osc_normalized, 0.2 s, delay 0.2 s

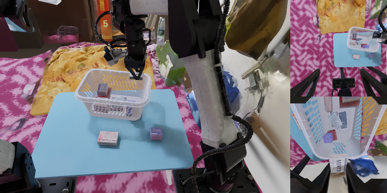R 377 -51 191, -1 -9 -100, 98 -22 1, 36. L 273 266 404, 43 -3 -90, -3 -100 1, 94. Camera -166 -11 576, 73 -10 -67, -9 -99 5

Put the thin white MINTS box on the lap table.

[-0.322, 0.044, -0.064, 0.003, 0.014, 0.004, 0.27, 0.000, 0.000, 0.000, 0.000, 0.000, 0.000, -0.99]
